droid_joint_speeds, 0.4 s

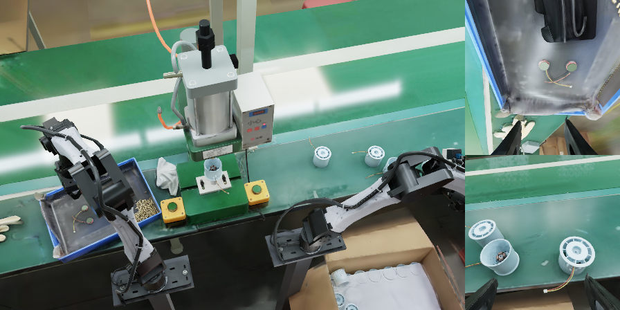R joints -95 133 98 -59 -64 -89, 111 -669 89, 90 -6 -43, -10 -99 -7, 89. L joints 25 104 83 -68 -14 98, 291 413 122, -8 23 -97, -95 -31 1, 42. Camera -453 118 1215, 56 -14 -82, -25 -97 0

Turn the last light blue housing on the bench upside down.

[0.04, -0.13, -0.29, -0.21, 0.00, -0.40, 0.02, 0.00, 0.00, 0.00, 0.00, 0.00, 0.00, 0.54]
